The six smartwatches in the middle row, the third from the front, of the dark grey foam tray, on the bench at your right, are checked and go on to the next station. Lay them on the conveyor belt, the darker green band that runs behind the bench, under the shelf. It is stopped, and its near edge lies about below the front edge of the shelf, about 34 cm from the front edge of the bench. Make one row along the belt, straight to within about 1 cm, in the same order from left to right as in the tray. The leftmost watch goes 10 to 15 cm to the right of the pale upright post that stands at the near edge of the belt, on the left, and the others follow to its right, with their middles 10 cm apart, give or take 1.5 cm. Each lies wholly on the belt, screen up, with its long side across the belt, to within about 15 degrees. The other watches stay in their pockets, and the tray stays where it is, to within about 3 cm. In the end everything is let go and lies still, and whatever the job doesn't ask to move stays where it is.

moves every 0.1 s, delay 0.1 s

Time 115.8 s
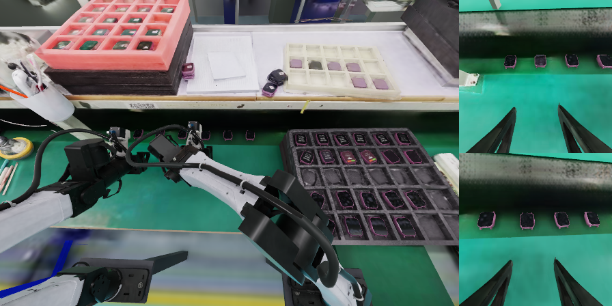C562 R471626321512567573599493489060 L415624315502566575600500498060

R492476501504500505500
R497489501502500503500
hold
R502506499
R502506499
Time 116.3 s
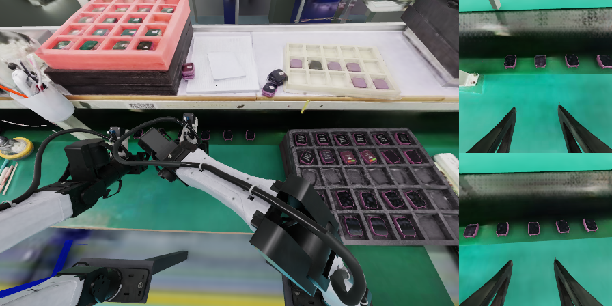C562 R469618322509564576599500489060 L415624315502566575600500498060

R502506499
R502506499
R502507499
R502507499
R502506499
R501504499
R501503500
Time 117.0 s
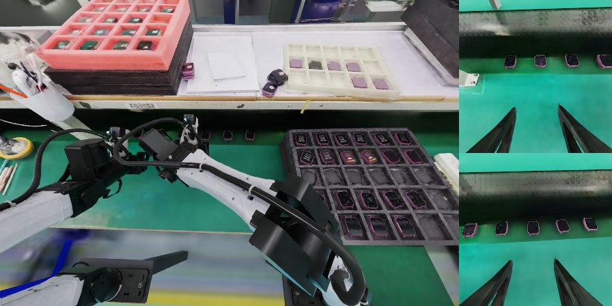C562 R469619322509565576599499489060 L415624315502566575600500498060

R500502500
R500502500
R500502500
R500502500
R500502500
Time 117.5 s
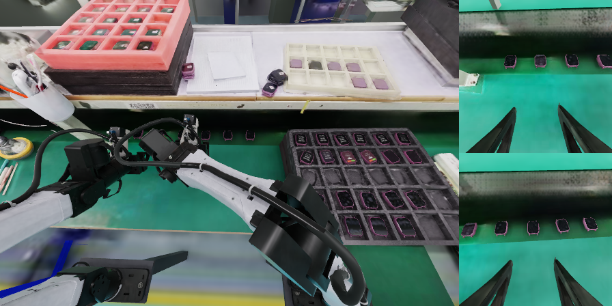C562 R469619322509565576599499489060 L415624315502566575600500498060

hold
hold
hold
hold
hold
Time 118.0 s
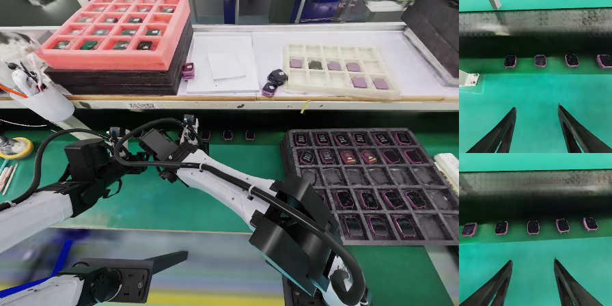C562 R469619322509565576599499489060 L415624315502566575600500498060

hold
hold
hold
hold
hold
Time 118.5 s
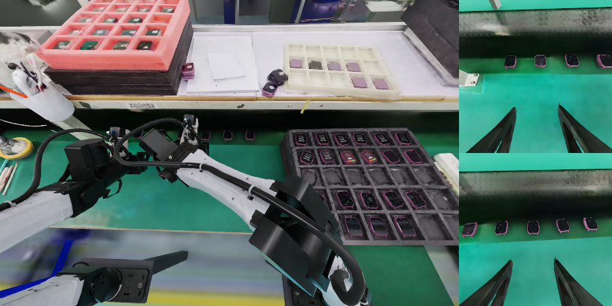C562 R469619322509565576599499489060 L415624315502566575600500498060

done
